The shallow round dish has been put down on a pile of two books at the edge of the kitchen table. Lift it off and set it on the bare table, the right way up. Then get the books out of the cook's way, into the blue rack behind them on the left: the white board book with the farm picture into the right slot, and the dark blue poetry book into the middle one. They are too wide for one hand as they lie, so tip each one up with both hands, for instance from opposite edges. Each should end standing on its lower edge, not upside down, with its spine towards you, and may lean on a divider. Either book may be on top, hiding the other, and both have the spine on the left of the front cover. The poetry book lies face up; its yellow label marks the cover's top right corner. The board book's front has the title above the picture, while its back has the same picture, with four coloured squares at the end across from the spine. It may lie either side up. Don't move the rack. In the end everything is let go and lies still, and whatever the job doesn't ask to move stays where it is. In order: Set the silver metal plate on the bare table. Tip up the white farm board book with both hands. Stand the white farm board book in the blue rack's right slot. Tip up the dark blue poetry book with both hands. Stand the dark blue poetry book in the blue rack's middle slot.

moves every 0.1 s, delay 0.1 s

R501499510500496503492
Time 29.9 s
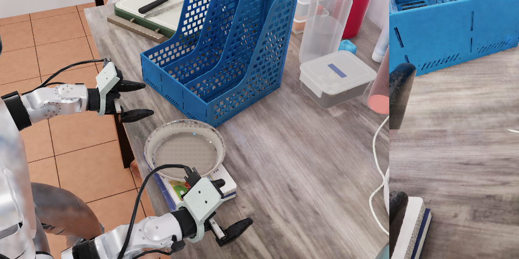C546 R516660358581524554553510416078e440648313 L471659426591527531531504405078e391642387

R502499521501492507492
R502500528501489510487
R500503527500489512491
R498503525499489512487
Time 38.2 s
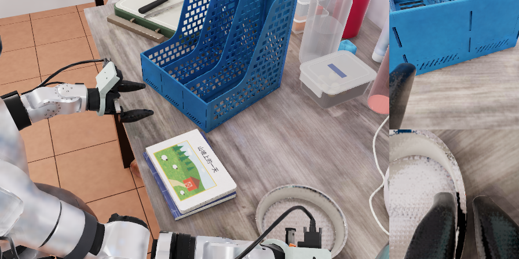C546 R547672332573563526494544410022e472632318 L471659425592528528529501404078e391642387

R503495500501500498505 L494491490486506503500
R499482496 L495492489487505505500
R496468493 L496492489489505506500
R496464495 L498494491492504505500
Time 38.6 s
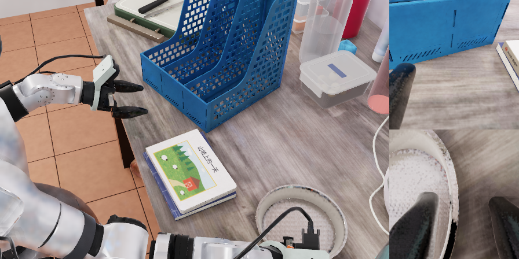C546 R546671331572565525493542409035e471633318 L470656421592535517523488403078e390641389

R497469505500494493500 L499495488494504508500
R496478513498489489500 L499496484495504511500
R495483523496484485500 L500497481498505514500
R494486531497482484500 L500501479501506515500
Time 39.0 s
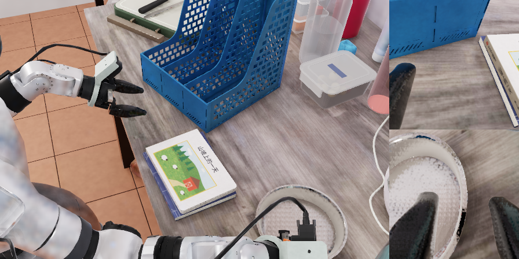C546 R544663331574561528502539408035e469635317 L470653417589545510519483403078e392640392

R492489535497481484506 L500504479504507514500
R490490535496481484506 L500505479506507514500
R487492535496481484505 L500506482508507512500
R484492533496481484500 L500506483510507512500
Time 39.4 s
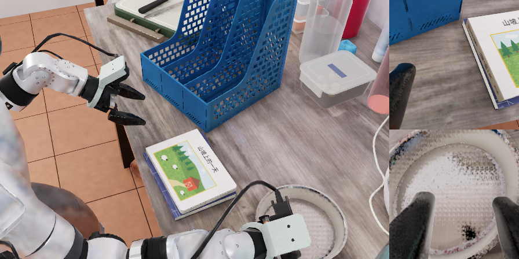C546 R539663342575552541528532409041e464639315 L471653409582557505512490401078e397640396

R481492529496482484500 L500506487512506510500
R480492527496482484500 L500505488513506508500
R478492524495482484500 L500506490514507507500
R477492521495482484500 L500506490514507506500
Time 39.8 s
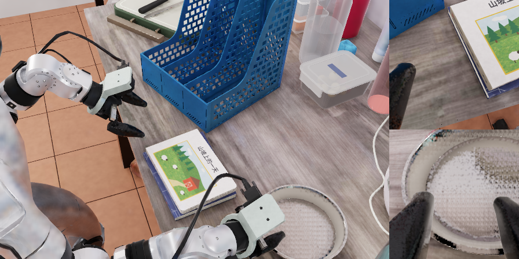C546 R532664350572544554551520416042e458642312 L471655404576565506504504400078e400639398

R477491517494482484505 L501507491514508505500
R477491514494483484505 L501507491513508503500
R477491511493483484505 L502507492513509502500
R477491510493483483500 L504507491512509500500
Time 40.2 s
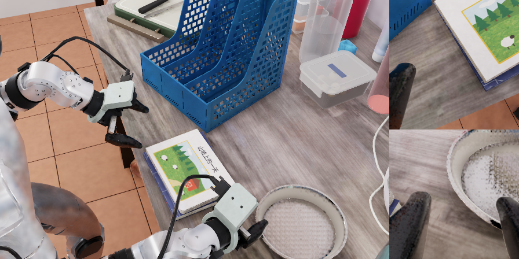C546 R523664355566539565569504428046e453644307 L471657400573568508493520402078e401637400

R479491507492484483500 L505508492509510498500
R479491506492484484500 L505509493506510497500e491492512
R480490504492484484500 L505509495503510495500
R481490503492484484500 L506509493500511494500
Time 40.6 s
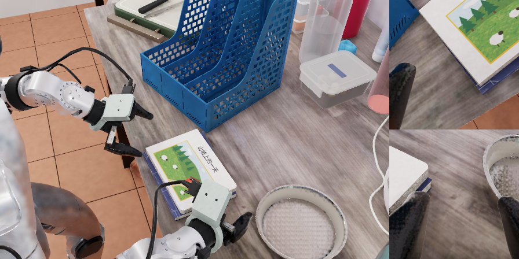C546 R515664357558536573581484443048e450643302 L472660397576565505481530406078e399636403

R483490503492485484500 L507507494497511492500
R484490503491485484500 L507507497496511492500
R486491502491485484500 L506505501493509492500
R488491501491486485500 L505504502492508492500
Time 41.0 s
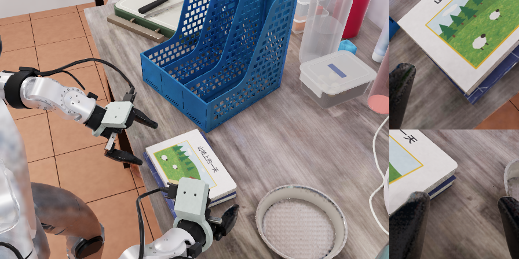C546 R509662358550536579585464462048e449641297 L474663394580559492470527408078e394633406

R492493500494491489500 L503502504494505495500
R493493500494491490500 L504500506493503496500
R494494500493490489500 L504501506491502497500
R496494500494491490500 L503501507492501497500
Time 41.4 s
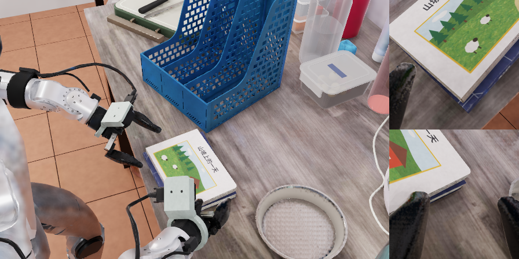C546 R506661358544538581584451477048e449639294 L475665393582554480464520409078e393633406

R495495501493491489500 L503501507490500497500
R495495501492489488500 L504500506487499497500
R497494500487485475500 L505500507484498498500
R500494500484482464500 L505500507484497498500
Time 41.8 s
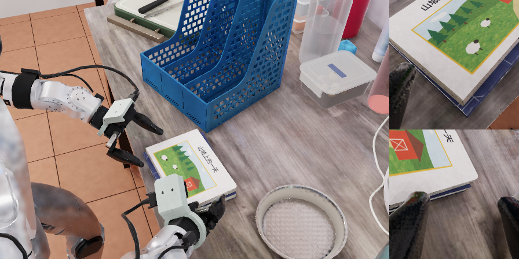C546 R503661358539541583578438494048e451637292 L475666394583548471463509407078e393633406

R502496499481480457500 L504500507490497499500
R502497500480479456500 L503498507495498499500
R501498500487486471500 L502497506
R501498499494494486500 L502496506
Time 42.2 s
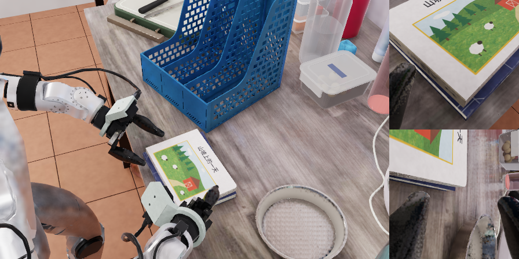C546 R503660358538542583540412526048e454633289 L476667394583545467464498407078e393634405

R503497499500499496500 L502497506
R505496498 L502497505
R504496498 L502498505
R505495498 L501498503
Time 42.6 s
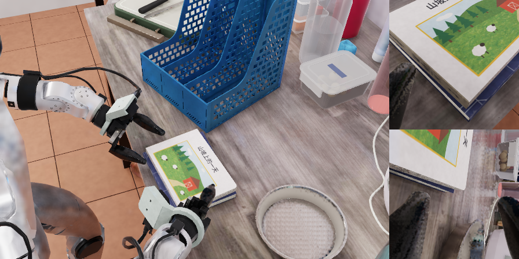C546 R503661359537541583533410530048e455632289 L476666395584544468465498406078e394634405

R505495498 L500500502
R503497498
R501498499
hold
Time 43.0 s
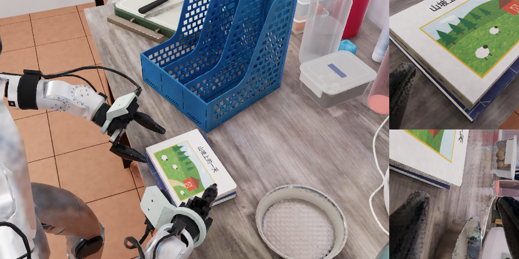C546 R504660358538541583532410529048e455632289 L477666395584544468466498406078e394634405

hold
hold
R500509501 L499509501
R501519502 L499518501
R499519504 L500518498
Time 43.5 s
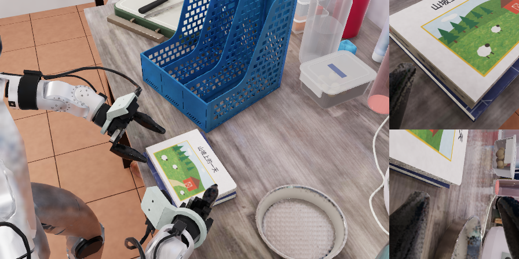C546 R504661358539540583532410529048e455633289 L477667396584543469466498406078e394634405

R497513505 L501512493
R493505511 L504505488
R492502516 L508502483
R490500519 L509500480
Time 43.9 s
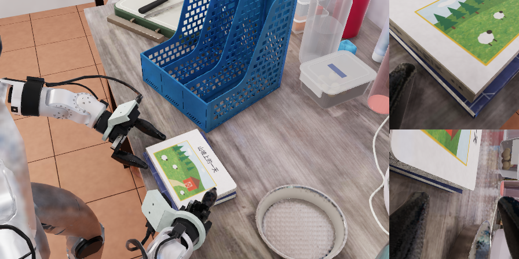C546 R504665360539541583533410529048e455635291 L477671394584544468466497406078e395635403

R489499520 L509499479
R491499514 L506499484
R490498513500497501500 L504498484500503499500
R490494512497496508500 L502493485501506496500
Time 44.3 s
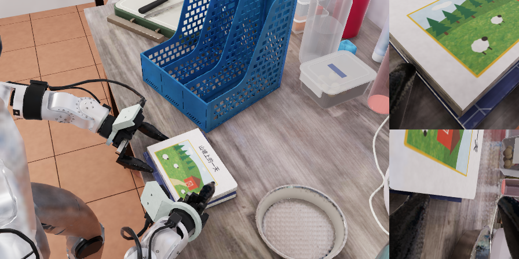C546 R503665363542542580533411530048e455636293 L479671393585545473470500405078e396636402

R492490512495496514500 L502489485503508494500
R492485512494496519500 L501485485503510492500
R494482512495496521500 L501482484503512491500
R495482511494497521500 L501481483503512490500
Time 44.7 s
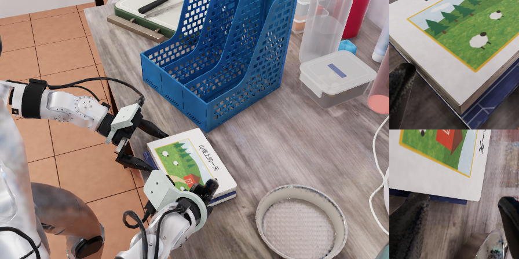C546 R504663364534556575547421538048e459635295 L479670394586544473467506406078e396636403

R494483510494497520500 L501481483503511490500
R492488509497497513500 L504484482502503491500
R491493508501497507500 L506488481500495491500
R491496508503497502500 L509490481498489491500
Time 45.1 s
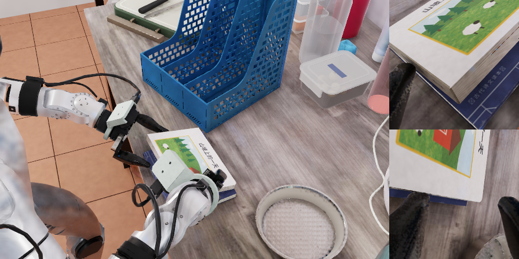C546 R504659364522568570562435544048e465633298 L478667394588540474466514407078e394635403

R492495509504497499500 L509491481498487492500
R492495508504497498500 L509492481498486493500
R492495508505497497500 L509492481499486493500
R493494508505496497500 L510493480499487493500
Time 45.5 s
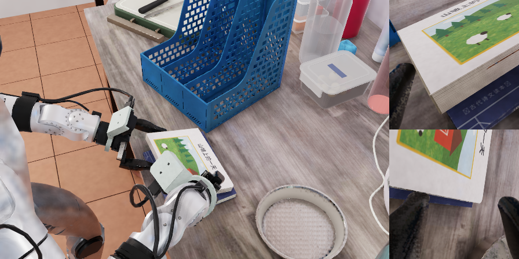C546 R503660364521568570563436544048e464633298 L480667394594534495490515402078e393639396

R494494508504496497500 L510493480499487493500
R494494508504496497500 L509494481498487493500
R494495507504497497500 L508495481498488493500
R497495503504497497500 L505495484499494495500
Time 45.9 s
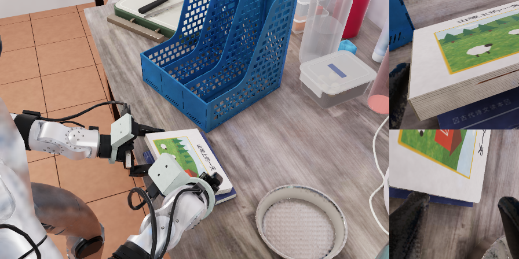C546 R502660364522567571562434543048e463633297 L482667394594529518514516402078e394642388

R499495499504497498500 L503495487499500496500
R500495497503497499500 L501495489499504498500
R502496496 L501495491499504498500
R504498495 L500496494499503498500
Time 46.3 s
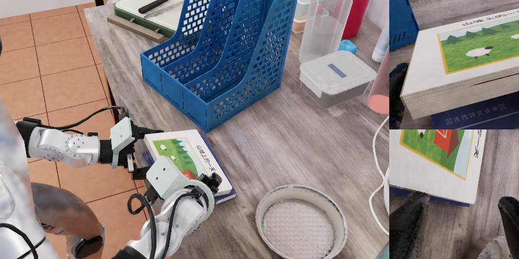C546 R502659363521564574559432543048e462632295 L482666393594527522518515403078e395643386

R505500493 L500496495499502498500
R505500492 L500495496499502498500
R504500493 L500496496
R503500496 L500495496
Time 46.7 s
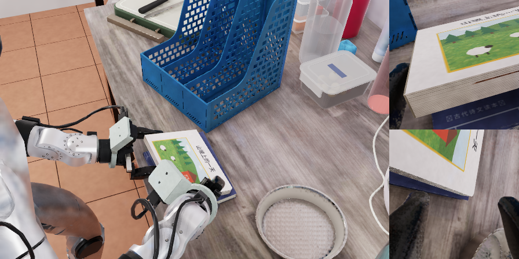C546 R503658361521564574559431543048e462631294 L482666393594527520516515403078e394642386

L501496495
L502496494
L502496493
L502496493
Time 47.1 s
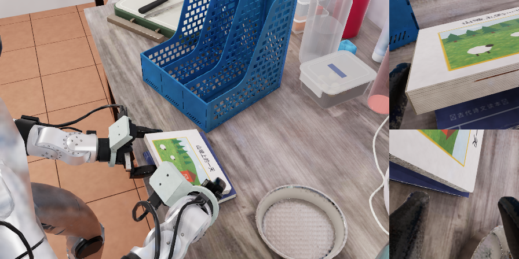C546 R504658360521564574559431543048e462631294 L481666393594527520516515403078e394642386

L501497494
L501497494
L501498496
L501499498
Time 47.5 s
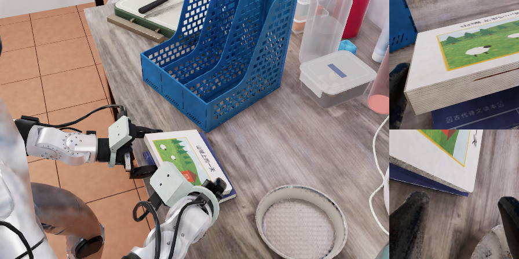C546 R504658360521564574559431542048e462631294 L481666392595526519516514402078e394642386

hold
hold
R497502499504503494500
R495505497508505488500
R494504496510507483500
